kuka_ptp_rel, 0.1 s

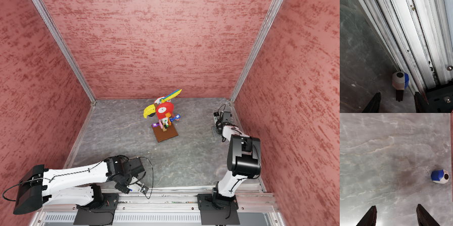R joints -10 99 57 -16 3 -20, 403 -385 67, 51 -16 -85, 12 -96 25, 49. L joints -64 69 39 -58 2 50, 68 141 68, -1 -5 -100, -90 43 -1, 44. Camera -124 -60 889, 64 0 -77, 0 -100 0

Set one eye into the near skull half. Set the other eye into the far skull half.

R: PTP_REL {A1 -1.54, A2 2.65, A3 3.90, A4 -3.96, A5 -0.48, A6 1.53}
R: GRIP(48.4)
L: PTP_REL {A1 -0.07, A2 -0.10, A3 0.00, A4 -0.02, A5 -0.09, A6 0.01}
L: GRIP(44.0)
